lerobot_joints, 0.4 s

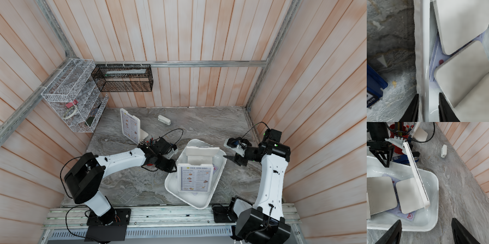R joints -27 62 65 -78 -53 -94, 225 -268 253, 50 64 -58, 87 -40 29, 66. L joints -47 97 59 -29 21 -25, 212 -7 65, -1 -50 -86, -45 -77 46, 26. Camera -119 -61 883, 63 0 -77, -2 -100 -1
{"right_j1.pos": -27.2, "right_j2.pos": 62.0, "right_j3.pos": 64.5, "right_j4.pos": -78.0, "right_j5.pos": -52.8, "right_j6.pos": -93.6, "right_grip.pos": 70, "left_j1.pos": -46.6, "left_j2.pos": 97.0, "left_j3.pos": 58.9, "left_j4.pos": -29.1, "left_j5.pos": 21.1, "left_j6.pos": -24.5, "left_grip.pos": 28}

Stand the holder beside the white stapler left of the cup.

{"right_j1.pos": -27.2, "right_j2.pos": 62.0, "right_j3.pos": 64.5, "right_j4.pos": -78.0, "right_j5.pos": -52.8, "right_j6.pos": -93.6, "right_grip.pos": 70, "left_j1.pos": -41.9, "left_j2.pos": 90.8, "left_j3.pos": 61.8, "left_j4.pos": -39.9, "left_j5.pos": 23.6, "left_j6.pos": -10.9, "left_grip.pos": 70}
